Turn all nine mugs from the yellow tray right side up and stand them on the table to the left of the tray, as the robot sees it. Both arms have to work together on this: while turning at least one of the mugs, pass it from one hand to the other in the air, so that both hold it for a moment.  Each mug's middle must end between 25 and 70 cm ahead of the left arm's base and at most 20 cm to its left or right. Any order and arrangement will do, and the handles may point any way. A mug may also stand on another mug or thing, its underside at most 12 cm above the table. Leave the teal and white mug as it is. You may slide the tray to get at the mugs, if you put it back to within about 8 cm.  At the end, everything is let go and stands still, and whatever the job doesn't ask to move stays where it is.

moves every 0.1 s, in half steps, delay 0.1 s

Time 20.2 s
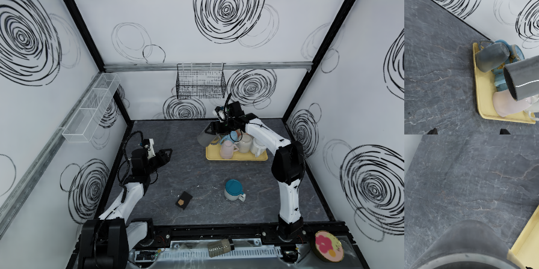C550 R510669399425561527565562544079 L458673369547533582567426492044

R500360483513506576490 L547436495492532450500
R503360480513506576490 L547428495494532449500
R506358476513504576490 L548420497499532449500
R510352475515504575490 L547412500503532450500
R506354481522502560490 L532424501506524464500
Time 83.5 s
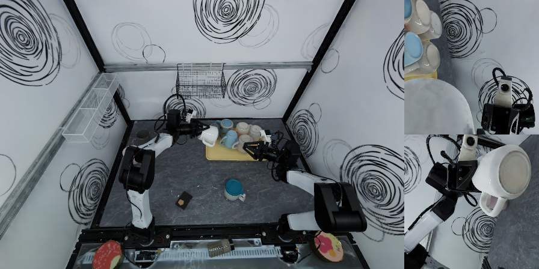C550 R548657367407500537510596525049 L507659396595518526523404483011

R539548526505492473537 L447532483491498533490
R541548525505492473516 L437534485488496536490
R542554523502490470509 L431542485485496540490
R536550517499492475500 L444534482486498531490
R539550513499490473500 L437544485485498533490
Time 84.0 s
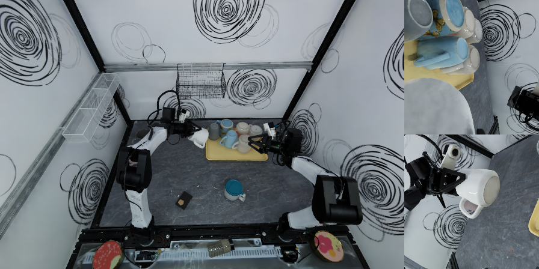C550 R558659378409515538530587539094 L494665400585542534548414485011

R539554507500486470500 L432562484479496535490
R534548505496488476500 L446556481477498530490
R539550503497488474500 L439564486478496532490
R540556500497488469500 L434572484474494535490
R537548501495490474500 L446566481476496528490
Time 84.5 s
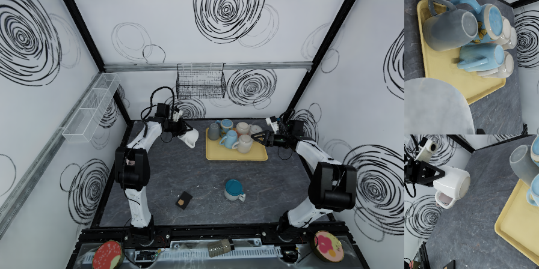C550 R564662385411529535543575549094 L483670402571559538566426491011

R541548502494490472500 L439566484477494530490
R544548503495488470500 L432568484476494534490
R542542504494490472500 L441560485478496532490
R547544506494490472500 L433564486478494534490
R547544506493488470500 L428570484477492536490
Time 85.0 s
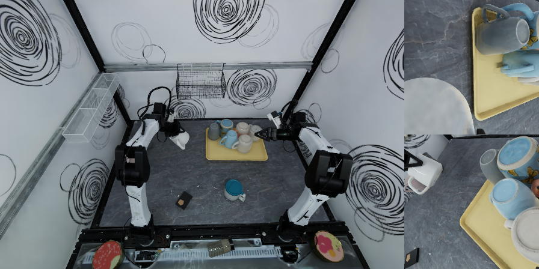C550 R572665392417544534555560558094 L470678405554574540581441498011

R543540506491490476500 L437566480478494532490
R544542505493490475500 L430568483476492534490
R546542504492490473500 L425568483478492538490
R542538504492490477500 L436560481478492534490
R548540510495490474500 L435566485476490534490
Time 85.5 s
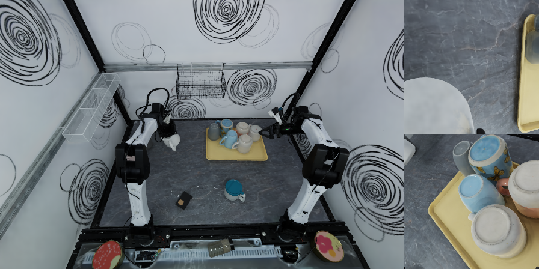C550 R581667400426557535563541567094 L458685408533585541592461505011

R554544512497488469500 L435572492474488535490
R561544520500488466500 L454578513474488535490
R561544522501488463500 L469582526474490533490
R546542504495490474500 L485568512477494523490
R544542505496490476500 L498568501478496516490
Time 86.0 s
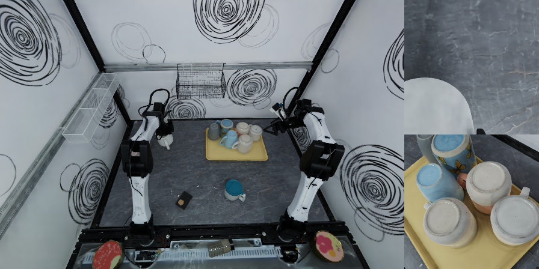C550 R591669410439569539565515575094 L449695418513590541597480514011

R546542511496490476500 L511568490479498512490
R538540505494494483500 L511556490482500509490
R533544509493496486500 L507554478481500505490
R526548507491498488500 L502546470482498502490
R522544513494498489500 L498540471482498502490
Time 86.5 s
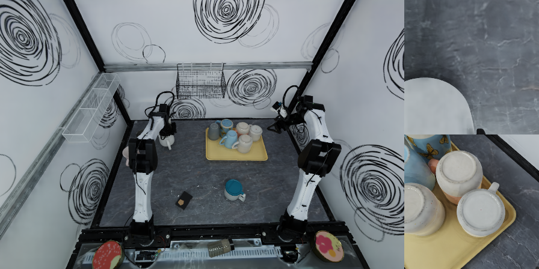C550 R597670416447574542563500578094 L451700420510592539598484513011

R508552505490498495500 L498540471482498502490
R498552501487498500500 L499540468482498502490
R494550496486500503500 L499540468481498501490
R492548495485500505500 L499538468481498501490
R486548492485500505500 L501538468481498501490
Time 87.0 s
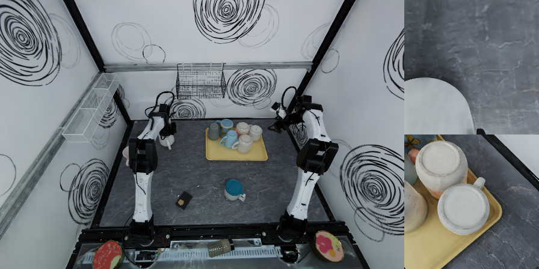C550 R600674420452575544562494578094 L450701421509591539598484513011

R483552489483500506500 L501538468481498501490
R484556487481500507500 L499536468482498502490
R484560485479500508500 L500530470484500502490
R487556481479502508500 L501520474487500500490
R491554480477502508500 L502512482492500501490
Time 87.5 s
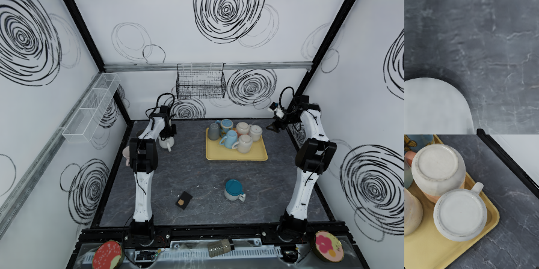C550 R598675422452575545561491579094 L450704419509593535598485515011

R492550477477502508500 L500512483492500501490
R494544479480504509500 L500510483494500500490
R494540479480504509500 L500510483494500500490
R494540477480502509500 L500510483493500498490
R494534479482502509500 L501510485493500498490
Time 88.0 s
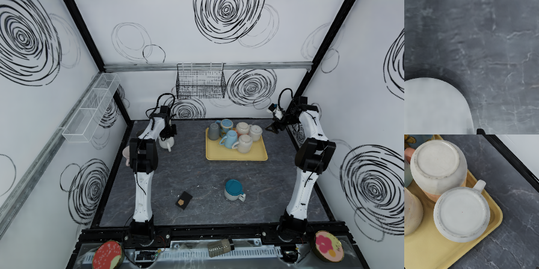C550 R598678422452576544561493579094 L450704418508593535598486515011

R495528481484502508500 L501510485493500498490
R495518485489502506500 L501510485493500498490
R497506491495500504500 L501510485493500498490
R499498496 L500510487494500500490
R498490501 L500510487494500500490
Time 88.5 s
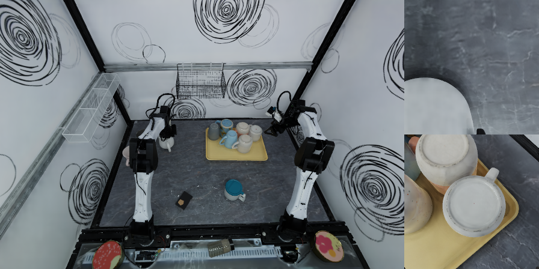C550 R597683419450578538562502578094 L450704418508593535598486515011

R499490503 L500510489494500500490
R499490503 L500510489494500500490
R501492504 L500510489494500500490
R499492504 L500510489494500500490
R499492504 L500510489494500500490
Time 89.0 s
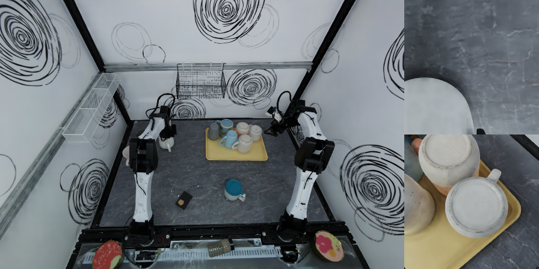C550 R597682419449577538562502578094 L450704418508593535598486515011

R501492504 L500510489494500500490
R501494504 L500510489494500500490
L500510489494500500490
L500510489494500500490
L500510489494500500490
L500510489494500500490
R497508514504502499500 L501508491496500499530
R493518528508504497500 L501506496497500499530
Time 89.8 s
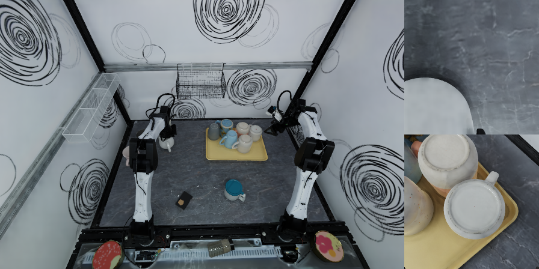C550 R597681419449577539562501578094 L450704418508593535598486515014

R483540540506506498500 L501502497498500501522
R468566546503506497500 L501488515506500500500
R467574538499506498500 L501484521511500500500
R466586534495506498500 L501472519508500499500
R469586533494506496500 L501462515506500500500
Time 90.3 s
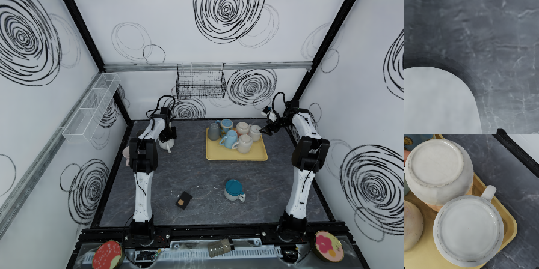C550 R591689425449575541562499579094 L450706414508595529598487516040

R481568528496506495500 L502458516506500500500
R483562523496506495500 L501436527513500500500
R485554518496506495500 L503428531513500500500
R489548517496506495500 L503426531513500500500
R490548514496506495500 L502434529513500500500
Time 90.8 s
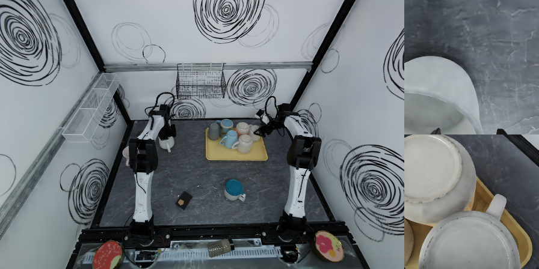C550 R586696429449576541562500578094 L450699414508596528598487516040

R493542511496506495500 L503460525510500498500
R495534510496504495500 L503472525508500499500
R497532510498504494500 L502474529510500498500
R497532510498504494500 L504470535513500500500
R497528510498504494500 L502466535515500499500
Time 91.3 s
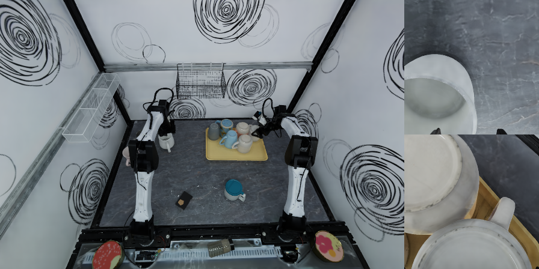C550 R584701430449577539562501578094 L450693414508596527598488516040

R497524510499504496500 L502464535516500498500
R497526510499504496500 L504466535516502498500
R498522511501504496500 L503470533515502499500
R498518511501504496500 L502472535515502499500
R497516510501504496500 L502478533515500499500
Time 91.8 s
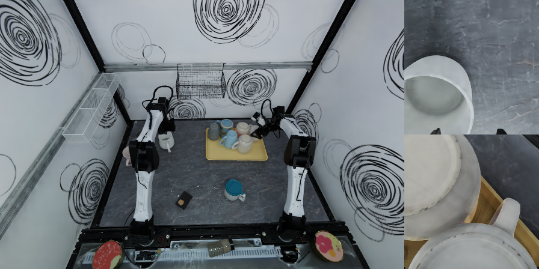C550 R583703431449577539562501579094 L450689415508596529598487516040

R501516508501504496500 L503484531515500499500
R503516508498504494500 L503486531515500499500
R502516506498504494500 L503486531515502499500
R502516506498504494500 L503486531515502499500
R501514504499504496500 L503486531515502499500
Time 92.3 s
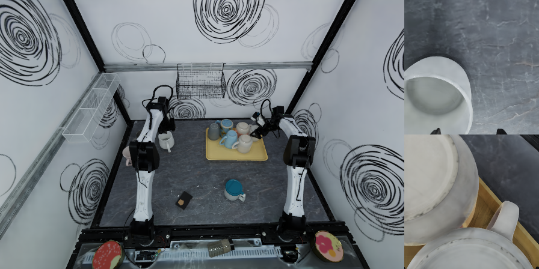C550 R583704431450577539562501578094 L450689415508595529598487516040

R501508504 L502486529513500500500
R503506501 L502488523511500500500
R502506499 L500492513506500500500
R501506497
R501506496
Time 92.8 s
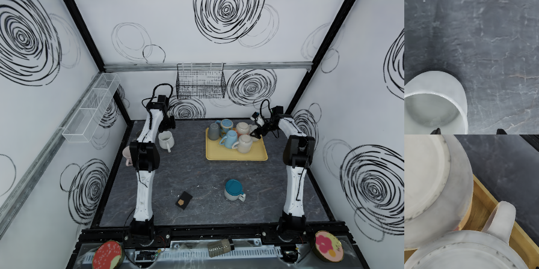C550 R583704432451578540564500577094 L450687419508593535598486515040

R499506496
R499504496
hold
hold
hold
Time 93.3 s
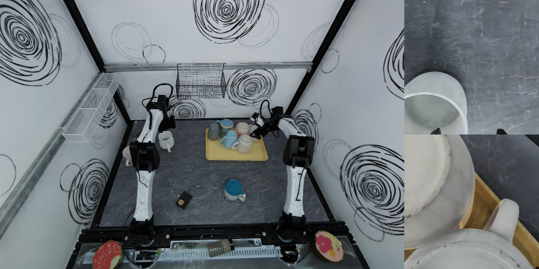C550 R583705432451578540564500577094 L450687419508593535598486515040

hold
hold
R500498500500500500460
R500498500500500500460
R500498500500500500460
R500500500500500500460
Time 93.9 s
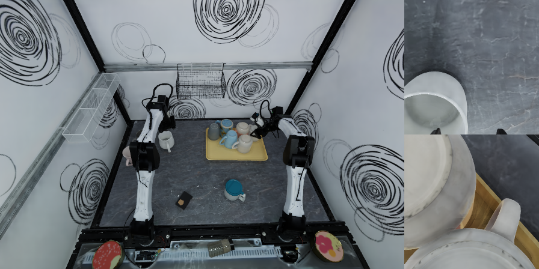C550 R583705432451578540563500577082 L450687419508594534598486515040

R500498500500500500460
R501496497 L505492509506500498500
R500494494498500501490 L509486520512500493500
R500476487 L521468528526502484500
R499458481496500501490 L529446534537502474500
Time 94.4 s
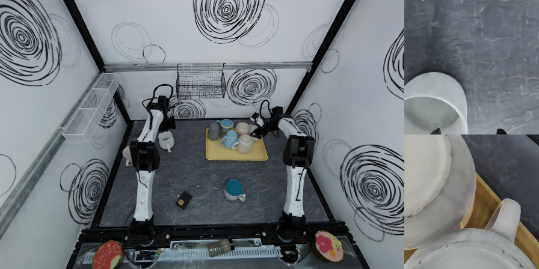C550 R583705432451578540563500577082 L451691419509594534598485515040

R500430477 L534422517541502468500
R498400471 L534400511544500463500
R498386471 L530404506541500466500
R499360481 L529414498534500466500
R498336490514502503490 L524430491530500466500
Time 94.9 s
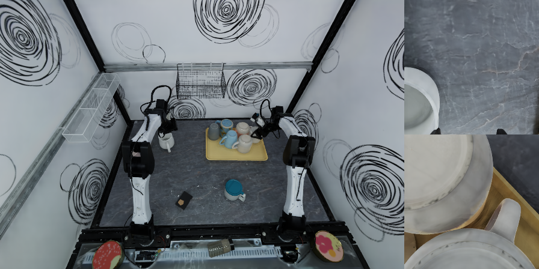C550 R583704427451581532564508577082 L457685415524586544594468512040

R497346499518500504490 L516444496525498474500
R497354499518500504490 L511444500523498477500
R483354494513506512490 L515434495526498473500
R467346491506512521490 L519428476527500464500
R469368490506512521490 L515430484526500471500
